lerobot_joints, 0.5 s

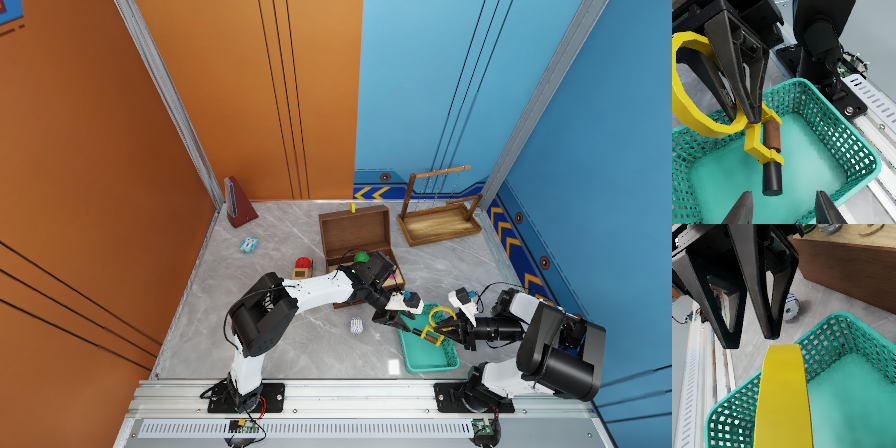R joints -29 83 33 -79 -61 -102, 151 -220 106, 15 92 -37, 81 -33 -48, 10. L joints -54 110 75 -18 52 46, 159 -137 123, -43 -76 -49, -88 48 2, 36. Camera -127 59 879, 65 1 -76, 0 -100 -1
{"right_j1.pos": -28.8, "right_j2.pos": 83.0, "right_j3.pos": 33.4, "right_j4.pos": -79.2, "right_j5.pos": -61.3, "right_j6.pos": -102.2, "right_grip.pos": 11, "left_j1.pos": -54.2, "left_j2.pos": 109.9, "left_j3.pos": 74.5, "left_j4.pos": -18.5, "left_j5.pos": 52.4, "left_j6.pos": 46.2, "left_grip.pos": 39}

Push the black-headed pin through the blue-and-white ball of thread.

{"right_j1.pos": -29.3, "right_j2.pos": 84.0, "right_j3.pos": 32.0, "right_j4.pos": -82.6, "right_j5.pos": -64.7, "right_j6.pos": -103.6, "right_grip.pos": 0, "left_j1.pos": -54.2, "left_j2.pos": 111.6, "left_j3.pos": 74.5, "left_j4.pos": -18.8, "left_j5.pos": 51.2, "left_j6.pos": 46.3, "left_grip.pos": 39}
